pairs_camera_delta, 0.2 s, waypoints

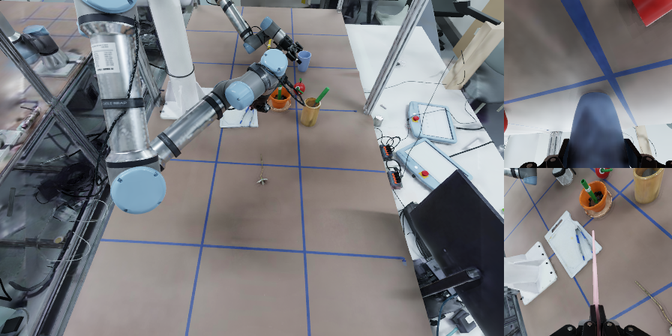R 1 -243 1028, -21 18 96, 70 71 2, 7. L 313 -667 1601, 76 63 18, 48 -72 50, 75. Camera 1006, 0 -57 -82

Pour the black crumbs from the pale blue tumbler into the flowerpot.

R: position x=-1 y=+0 z=+0 rotation rx=-0.4 ry=-0.1 rz=+0.1 grip=-7 | L: position x=+0 y=+0 z=+1 rotation rx=+0.0 ry=-0.1 rz=+0.0 grip=+13
